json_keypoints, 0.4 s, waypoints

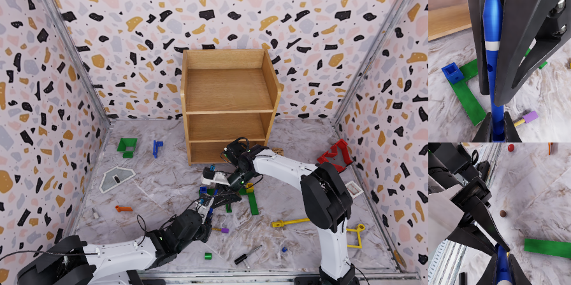R 242 50 117, -45 68 -57, 87 21 -44, 12. L 215 67 84, 67 -51 -54, -56 -82 9, 11. Camera -127 69 883, 64 -3 -77, -2 -100 2
{"right": {"points": [296.6, -31.9, 185.8, 228.5, 47.0, 124.3, 256.1, 53.6, 110.3]}, "left": {"points": [135.2, 128.3, 149.1, 206.5, 53.9, 85.7, 224.2, 79.7, 82.9]}}

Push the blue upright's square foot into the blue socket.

{"right": {"points": [298.7, -31.2, 184.7, 235.5, 48.5, 120.3, 252.9, 52.7, 111.5]}, "left": {"points": [135.3, 127.9, 149.8, 200.4, 44.4, 87.5, 230.3, 87.9, 82.9]}}
